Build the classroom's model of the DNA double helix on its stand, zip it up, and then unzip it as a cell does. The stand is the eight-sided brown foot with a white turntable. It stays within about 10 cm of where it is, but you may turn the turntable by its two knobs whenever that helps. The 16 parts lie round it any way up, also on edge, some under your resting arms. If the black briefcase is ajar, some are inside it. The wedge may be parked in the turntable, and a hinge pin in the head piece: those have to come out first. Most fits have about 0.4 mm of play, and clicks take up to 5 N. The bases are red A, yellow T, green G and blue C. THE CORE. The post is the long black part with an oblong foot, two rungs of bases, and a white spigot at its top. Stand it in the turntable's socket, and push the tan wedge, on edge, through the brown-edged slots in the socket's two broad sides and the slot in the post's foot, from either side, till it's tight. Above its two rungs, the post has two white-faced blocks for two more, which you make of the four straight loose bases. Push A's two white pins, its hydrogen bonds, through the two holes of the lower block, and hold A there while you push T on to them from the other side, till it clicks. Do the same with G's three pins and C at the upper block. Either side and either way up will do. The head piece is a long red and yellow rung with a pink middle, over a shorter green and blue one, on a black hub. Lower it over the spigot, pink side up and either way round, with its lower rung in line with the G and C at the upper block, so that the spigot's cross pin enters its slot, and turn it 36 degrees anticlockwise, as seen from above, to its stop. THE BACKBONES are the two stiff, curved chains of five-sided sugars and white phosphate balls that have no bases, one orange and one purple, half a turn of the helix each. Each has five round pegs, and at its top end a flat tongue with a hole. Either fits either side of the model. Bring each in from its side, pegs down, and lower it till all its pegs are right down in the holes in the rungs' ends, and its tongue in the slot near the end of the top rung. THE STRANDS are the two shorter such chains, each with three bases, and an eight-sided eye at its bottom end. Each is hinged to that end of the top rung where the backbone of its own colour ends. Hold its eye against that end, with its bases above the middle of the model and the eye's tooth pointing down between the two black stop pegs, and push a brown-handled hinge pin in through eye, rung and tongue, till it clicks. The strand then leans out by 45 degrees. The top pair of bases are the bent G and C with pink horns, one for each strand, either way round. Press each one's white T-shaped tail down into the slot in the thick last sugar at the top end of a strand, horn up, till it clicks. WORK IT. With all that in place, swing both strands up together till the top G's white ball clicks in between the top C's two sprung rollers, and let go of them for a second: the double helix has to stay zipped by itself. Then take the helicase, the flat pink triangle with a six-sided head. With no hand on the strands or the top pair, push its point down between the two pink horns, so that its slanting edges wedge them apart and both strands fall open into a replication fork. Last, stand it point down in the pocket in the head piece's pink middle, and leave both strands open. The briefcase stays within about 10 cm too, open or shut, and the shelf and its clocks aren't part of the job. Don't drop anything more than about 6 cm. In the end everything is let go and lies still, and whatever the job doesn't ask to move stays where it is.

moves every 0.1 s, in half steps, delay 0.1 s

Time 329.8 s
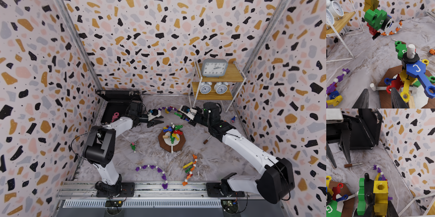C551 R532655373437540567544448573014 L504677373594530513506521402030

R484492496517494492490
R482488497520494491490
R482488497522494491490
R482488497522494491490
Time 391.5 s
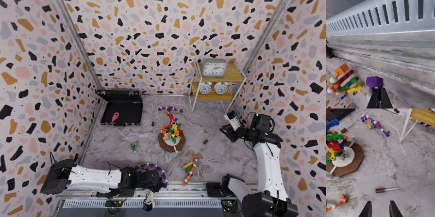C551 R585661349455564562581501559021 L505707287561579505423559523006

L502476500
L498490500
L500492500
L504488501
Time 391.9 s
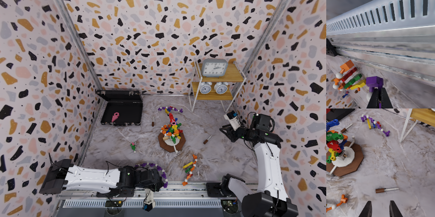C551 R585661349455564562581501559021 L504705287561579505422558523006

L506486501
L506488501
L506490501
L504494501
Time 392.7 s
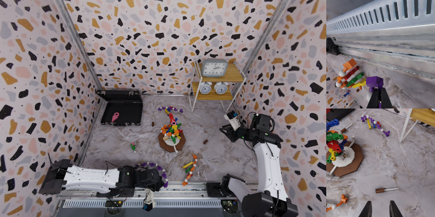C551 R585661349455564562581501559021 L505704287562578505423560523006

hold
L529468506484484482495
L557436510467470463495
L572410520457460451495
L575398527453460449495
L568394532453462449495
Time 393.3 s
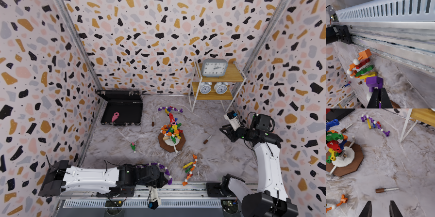C551 R585661349455564562581501559021 L511696289572569506431572506006

L562392535453464449495
L553390538453468449495
L549388541453470447495
R465474517506502517512 L544380545453474445495
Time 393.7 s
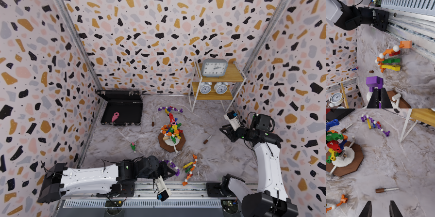C551 R585661349455564562581501559021 L520678297587549510454586475006

R432450535509504534512 L540374544453476445495
R395436529510496544506 L532368545456480443495
R376430516509490548500 L524364546458484441495
R373434496505484549500 L514366544460486442495
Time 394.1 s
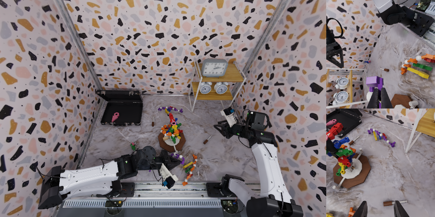C551 R575655353446556563579508561032 L524663305594531514478587456006

R375440482501482551500 L508364544462490442495
R383446471495480548500 L498362540464494442495
R386446461491478547500 L492360539466496443495
R394444452489476545500 L483362536468500443495
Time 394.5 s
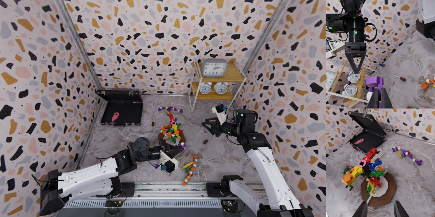C551 R553645349426541554566526571032 L524642314598505520508580440006

R401446445487474545500 L477362531470504445495
R410450438486472540500 L469368530475504448495
R415452431487470536500 L464372527479504450495
R425458429488470531500 L462388525484504455495
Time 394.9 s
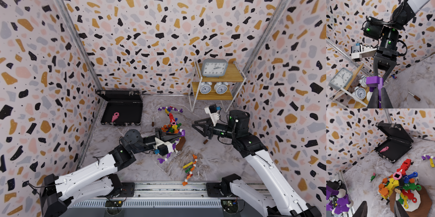C551 R537637339413528540548541577032 L520623321596483523528568432006

R434464426486472528500 L462402523487504462495
R451472436489476523500 L467422517490504470495
R461480446489480519500 L472438514491504477495
R476488468494488511500 L483460506494504483495
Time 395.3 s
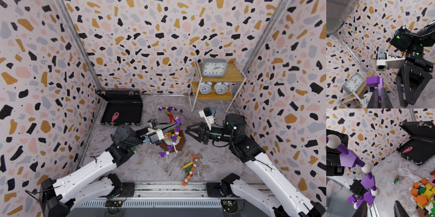C551 R529633330406520527533550580032 L515611324593470524537560430006

R486496482497494508500 L492480503495504489495
R493500491 L498492502495502493495
R497502493 L499496504
R497502495 L499498506
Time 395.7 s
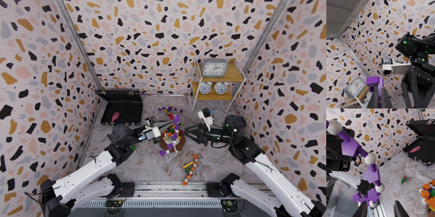C551 R527631327404518523529553579032 L514608324592466522539558428006

R497502495 L499498506
R497502495 L499498506
L499500504
L499500504
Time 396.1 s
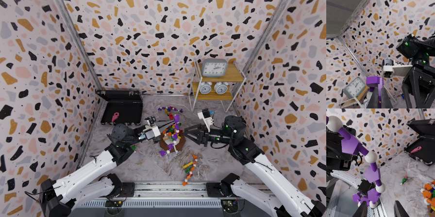C551 R527631326404517522528553580032 L514607324591466522539557427006

L499502504
L499502504
L499502504
L500504502
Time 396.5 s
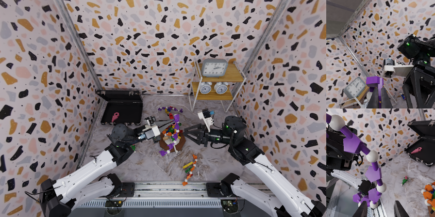C551 R527631326404516522528553580032 L514607324591465523540556427006

L500504502
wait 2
R491498509502502500500
R481496518504506503500
R481496519504506503500
R479498519502506500500
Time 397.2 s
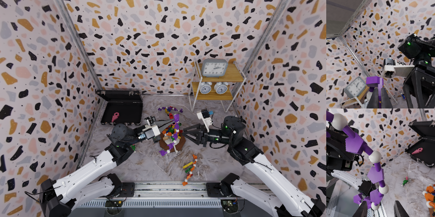C551 R525631326404516522527552581032 L514607325591465523540556427006

R480502515
R478500511502502500500
R482498512
R486498512
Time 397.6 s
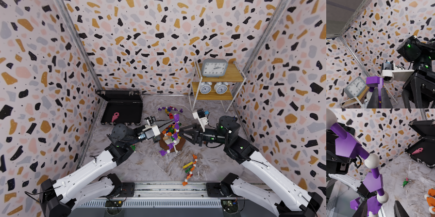C551 R521632327404517522528552581032 L514607325591465523540556427006

R484500510500500500500
R483502508
R485504508
R491498507
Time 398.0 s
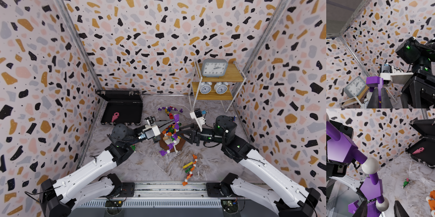C551 R519633328404517521527553581032 L514607325591465523540556427006

R497494506
R499494508
R499496506
R499496506
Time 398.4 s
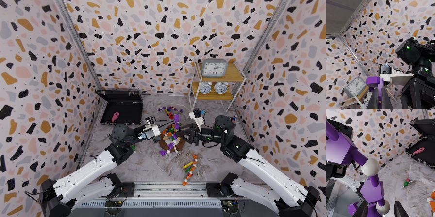C551 R518633328404517521527552581032 L514607325591465523540556427006

R499496506
R497496504
R500496502
R500494500
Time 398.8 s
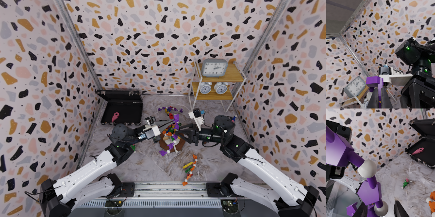C551 R518634329404517522528552580032 L514607325591465523540556427006

R500494500
R500494500
R500494498
R500494498
R500494500
R500492498
R500492498
R500496498
hold
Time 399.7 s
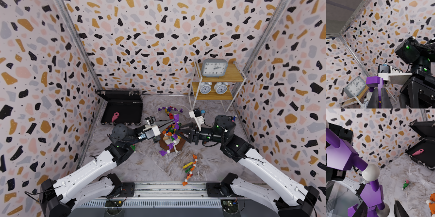C551 R518632329404516522528552581032 L514607325591465523540556427006

hold
hold
R500502500498500498468
R500502500498500498468
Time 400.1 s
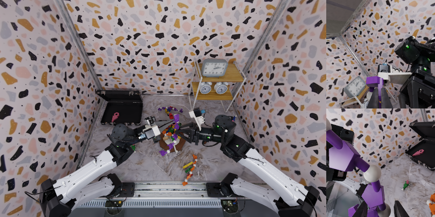C551 R518632329404517523529551581017 L513607325591465524540555427006

R500500500498500500484
R500500498498498500486
R500500498498498500486
R500500498498498500486
hold
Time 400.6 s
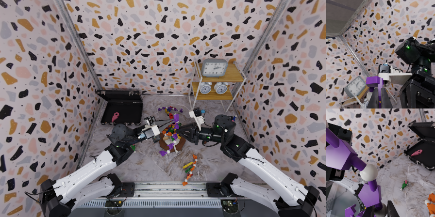C551 R518632329404517523529551581015 L513607325591465524540555427006

hold
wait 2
L502502500502500502516
L502502500502500502516
L502502500500500502512
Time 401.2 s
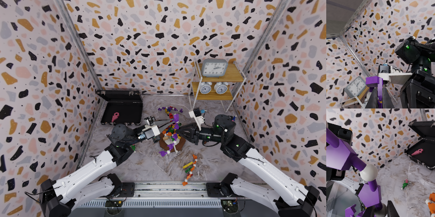C551 R518632328404517521527553580015 L514607324591466523540557428020

hold
R501500504
R501500504 L500496500
R501500504 L484498498497498495500
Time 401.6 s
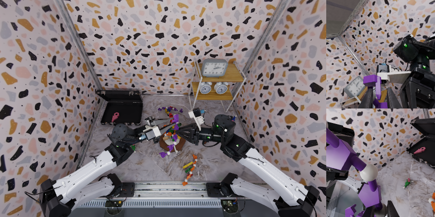C551 R518632328404517521527553580015 L514608324591466523539558428020

R501500504 L469502493497496493500
R501500504 L461508492499494494500
L459506488501494494500
L463512491501494496500
L467522493500492500500
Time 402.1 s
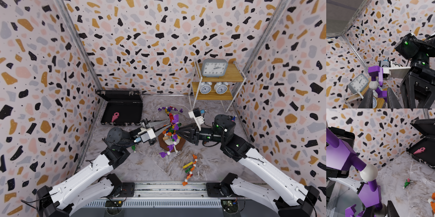C551 R518632328404517521527552581015 L508609323590465526543557430020

R520544527495516477490 L488540516494492511500
R541586554486530456490 L510554540489492523500
R562604572480538441490 L525568564484490530500
R576606576477540436490 L533578578479490535500
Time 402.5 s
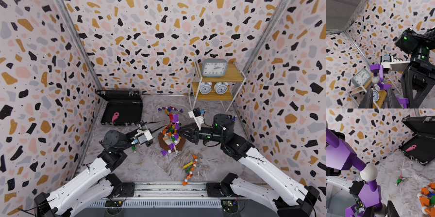C551 R521637333408527528538550578015 L506614326590470531543558431020

R573586555479532447490 L527580581478490537500
R566568534482524457490 L521580580478490537500
R558556520483518463490 L513588581478490541500
R554546520485516467490 L510598582476492543500
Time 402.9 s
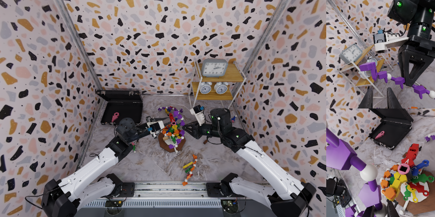C551 R532649344425552541565542564015 L512632343591498541536554424020

R544536515486512474490 L502614585469494544500
R535530507487510480490 L496624584465494545500
R530526502486506482490 L487624577466496542500
R528524502488506482490 L482618568466498538500
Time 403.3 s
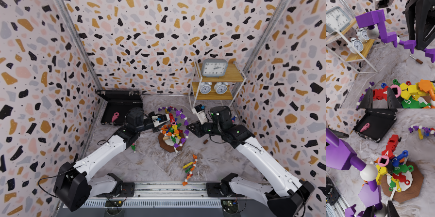C551 R537653346434561543572537558015 L512649357586524544530547417020

R530524504488506482490 L480596556472498528500
R530526500486508484490 L482576544477500521500
R530524502488508484490 L485562532484502514500
R530522504488508484490 L486556528486502512500
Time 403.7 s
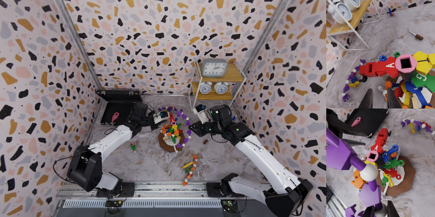C551 R540656348440567543577533555015 L508667367579546542526536411020

R525522510490506484490 L487548520489502508500
R520524515490506486490 L490540517491502507500
R518528517490506486490 L497516510
R518530517488506484490 L503502505
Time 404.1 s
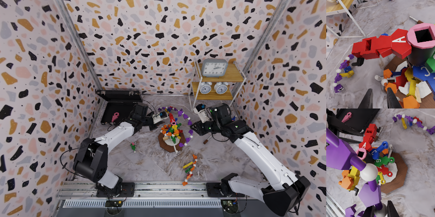C551 R543659351447573543581529551015 L505678371574555539526530408020

R521536525486508482490 L506490503503504496500
R523540534487508478490 L506488503503504496500
R515544538488508482490 L506488503503504496500
R504542539490508486490 L506488503503504496500
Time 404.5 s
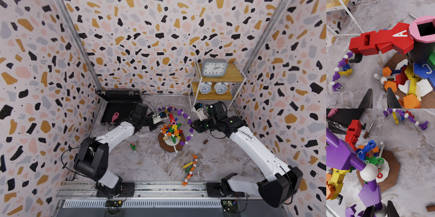C551 R545664356454578542585524548015 L505678371574555538526530408020

R497538536490508488490 L506488503
R492532539493508491490 L504492503
R484522530495506495490
R477516521494504499490
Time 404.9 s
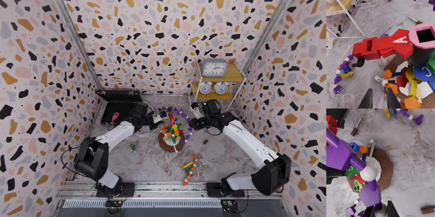C551 R545671362461583540588520544015 L505677371576553538525530408020

R468510512
R464508509
R460512508495500503490
R458516512494500501490
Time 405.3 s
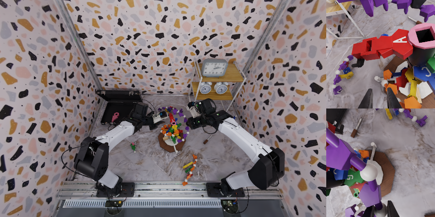C551 R540673364461583539587520545015 L505677371576553537524530408020

R468512510
R481506505
R492502499
R496498497
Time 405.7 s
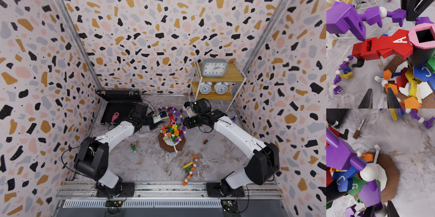C551 R537674366461584538587520545015 L505677371576553537524530408020

R494500497
R494500497
R497502495
R499506494
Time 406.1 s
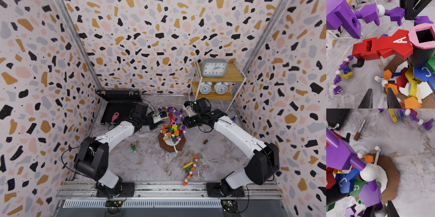C551 R536673366460583538587521544015 L505677371576553537524530408020

R501508494
R501506494
R501504496
hold
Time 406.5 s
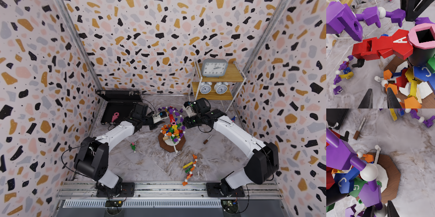C551 R536674366461584537588521543015 L505677371576553537524530408020

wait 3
R500504502502500500490
R502510502504500503490
R501512504
R502518502
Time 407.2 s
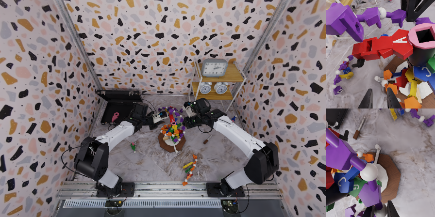C551 R536675366461584537588521543015 L505677371576553537524530408020

R504518503502502500490
R504516503
R504512501
R504510501
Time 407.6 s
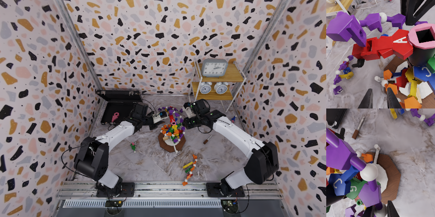C551 R536676366461584537587522543015 L505677371576553537524530408020

R504510499
R504508499
R504508499
R502504498
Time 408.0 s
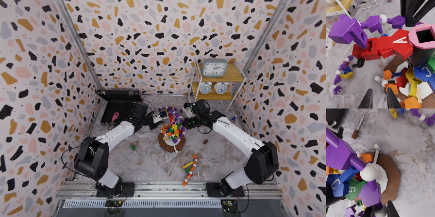C551 R536678366461584537588522543015 L505677371576553537524530408020

hold
R502496502
R502494500
R502496500
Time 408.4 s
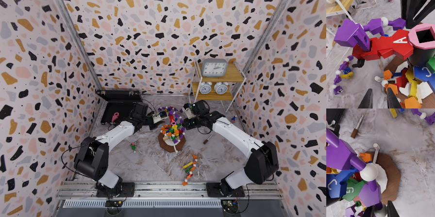C551 R536678366461584537588522543015 L505677371576553537524530408020

R502494500
R502496500
hold
hold
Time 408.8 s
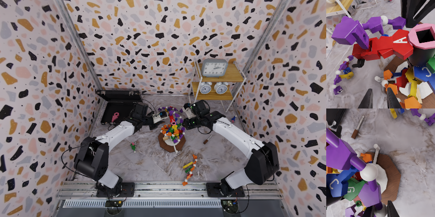C551 R536678366461584538588522543015 L505677371576553537524530408020

hold
R502502500
R504502501500502498490
R504504501
R502506500
R502508500498502498490
R502510502
R502510502
